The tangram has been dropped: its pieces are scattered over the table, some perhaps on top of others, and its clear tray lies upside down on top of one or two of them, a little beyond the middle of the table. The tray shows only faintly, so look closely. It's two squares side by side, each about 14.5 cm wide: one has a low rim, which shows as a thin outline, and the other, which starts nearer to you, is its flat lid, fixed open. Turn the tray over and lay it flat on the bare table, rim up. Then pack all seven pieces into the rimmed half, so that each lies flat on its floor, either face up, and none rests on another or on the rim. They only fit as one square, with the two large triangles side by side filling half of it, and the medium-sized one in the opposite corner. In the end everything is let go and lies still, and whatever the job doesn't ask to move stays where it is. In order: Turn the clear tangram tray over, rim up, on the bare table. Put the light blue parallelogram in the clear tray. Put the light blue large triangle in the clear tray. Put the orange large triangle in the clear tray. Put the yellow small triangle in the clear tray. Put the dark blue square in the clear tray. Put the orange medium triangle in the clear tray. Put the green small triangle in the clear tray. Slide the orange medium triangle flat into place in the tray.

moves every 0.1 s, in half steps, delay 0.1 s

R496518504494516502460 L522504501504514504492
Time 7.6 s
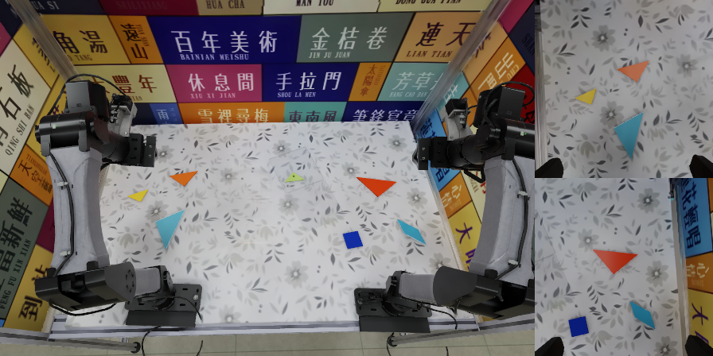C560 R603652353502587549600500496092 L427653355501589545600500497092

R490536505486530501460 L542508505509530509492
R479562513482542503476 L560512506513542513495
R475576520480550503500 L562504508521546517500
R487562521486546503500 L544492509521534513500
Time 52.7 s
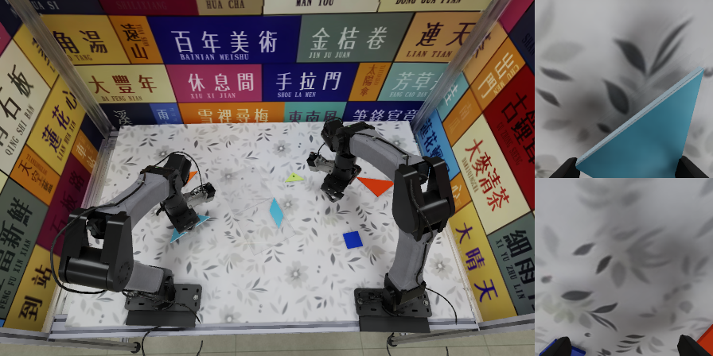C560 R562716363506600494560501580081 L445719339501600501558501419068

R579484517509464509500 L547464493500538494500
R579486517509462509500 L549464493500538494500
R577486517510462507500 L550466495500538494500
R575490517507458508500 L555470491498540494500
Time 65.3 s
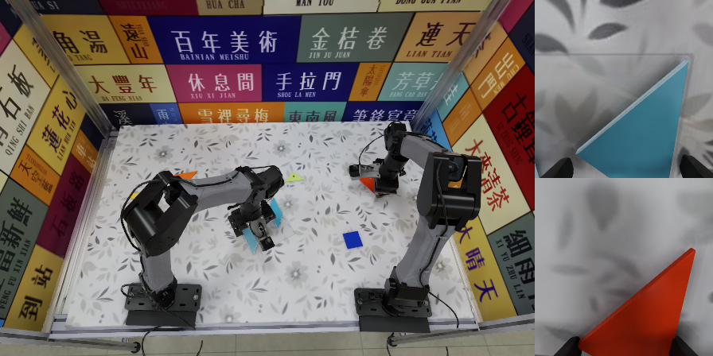C560 R597728373499600501515499599065 L495724334503600492412499453078

R475456490498496500500 L484448505500494500472
R449442485498490500500 L463452508500486500472
R431430482500486498500 L448460505500480500486
R425426481504488498500 L439472510500474502500
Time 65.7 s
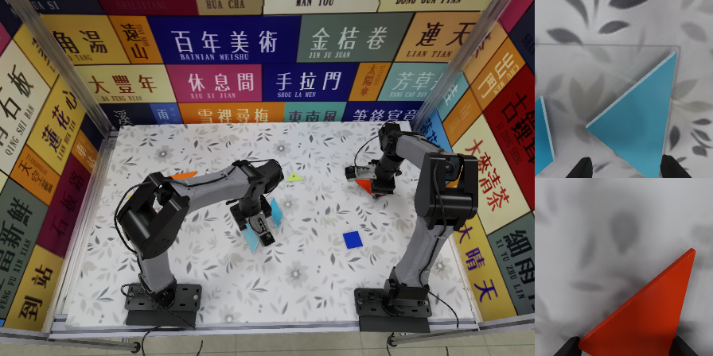C560 R589727370499600498507502600065 L493717336505600493414500449050

R427428483506492496500 L435484508500470502500
R427438479504492496500 L430494503498468504500
R455452483 L446502499498476504500
R455456483502500496500 L446500501498476504500
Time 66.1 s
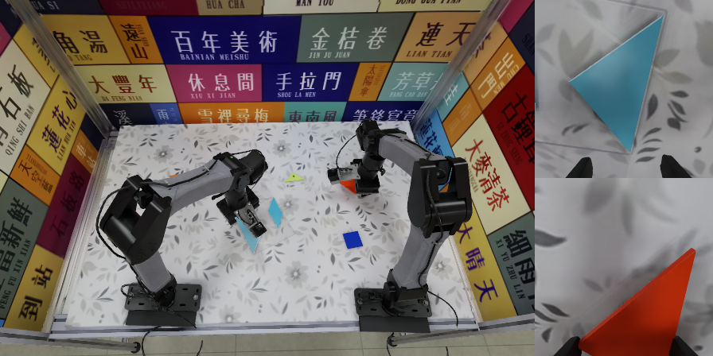C560 R575722368499600499497501600065 L484714339506600495423501436050

R449454485504500496500 L440500504500474502500
R435450484506498496500 L423500509500468502500
R449450489506498496500 L440500504500476502500
R450450491508500499500 L440500504500476502500
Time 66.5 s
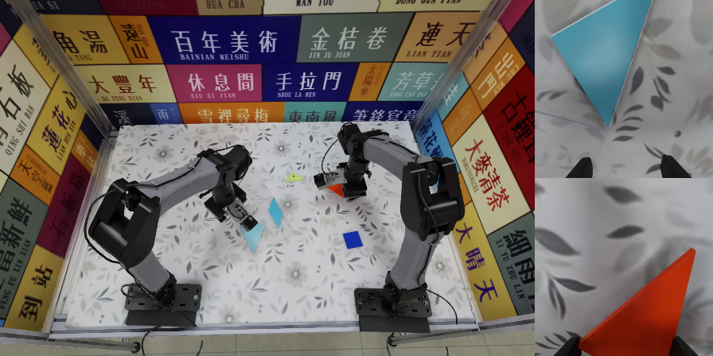C560 R566722364501600498492503600065 L476713341506600496432501427050

R446448495508500499500 L433504506500474504500
R432446494510498499500 L415504511498468504500
R444446498510498499500 L435502506500478502500
R444450500510500499500 L436504504500480502500
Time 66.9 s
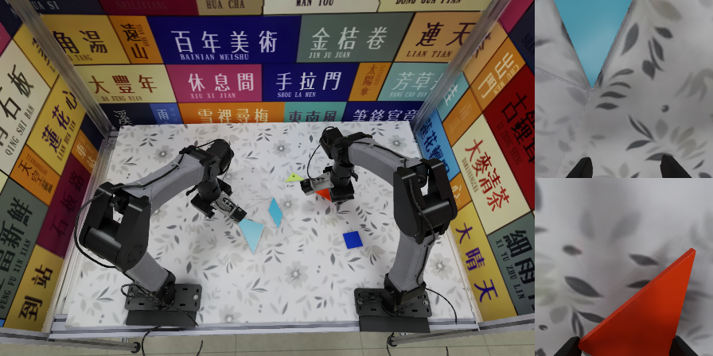C560 R554721360502600498485502599065 L465712345506600498445501416050

R442454498508502499500 L430504503500478502500
R428456497508500499500 L415504511498472502500
R444462498 L435504506500482502500
R446472495502500496500 L438506504498484502500
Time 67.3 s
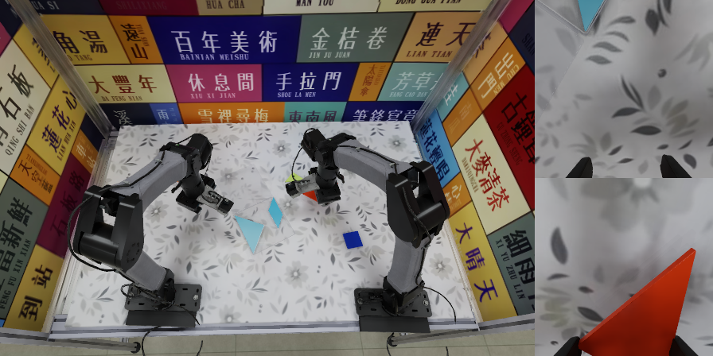C560 R543717358502600502480499598065 L454712349505600499460501408050

R446478493500500496500 L431506506500484502500
R430478492500498496500 L415506511500476502500
R446478493 L435506506500484502500
R444476492502500496500 L441508508500486502500
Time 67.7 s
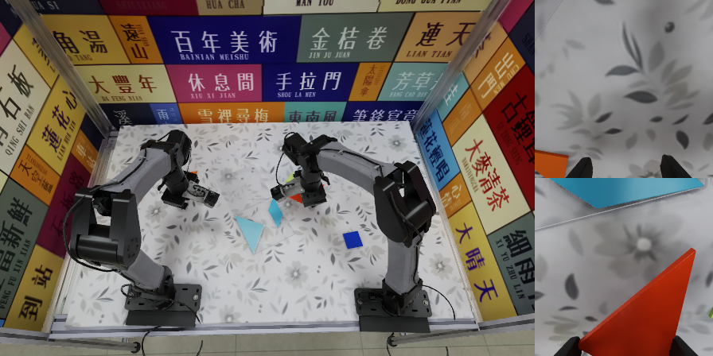C560 R532718356503600501475499597065 L443712351505600500473501404050

R444478492502500496500 L437508514500484502500
R428478491502498496500 L420508521500476502500
R446480493 L439508518500484502500
R446480491502498496500 L443510520500484502500
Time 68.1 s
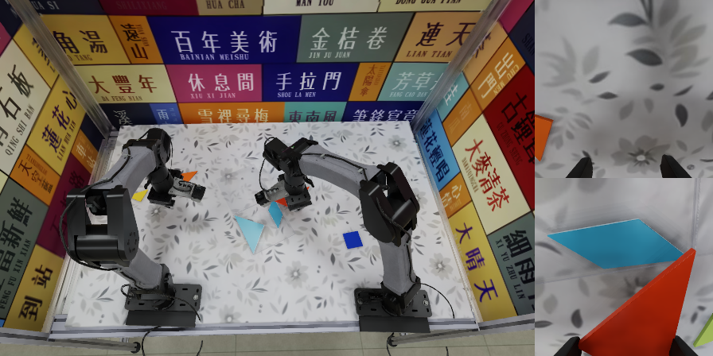C560 R521718353503600502470500595065 L432712353504600500487501401050

R445480490502496494500 L441512520500482502500
R428482491504494494500 L426512527500476502500
R448482493504496496500 L443512520500482502500
R453488487502494494500 L447512521500482502500
